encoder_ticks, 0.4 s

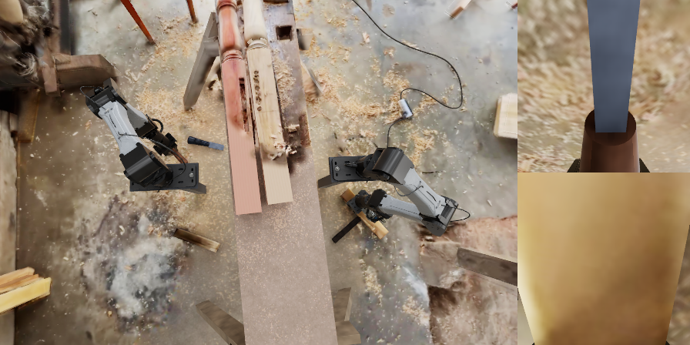R joints -125 205 82 34 0 19, -99 -456 34, 0 -1 -100, -60 80 -1, 58. L joints 34 194 94 -6 2 -8, 190 431 77, -20 -19 -96, 68 -74 0, 29. Camera -109 23 1257, 15 -1 -99, -4 -100 0
628,4383,2980,2432,2048,2259,58,2435,4257,3120,1982,2075,1955,29

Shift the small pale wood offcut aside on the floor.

636,4380,2969,2440,2048,2262,17,2399,4078,2947,2000,2063,2022,0
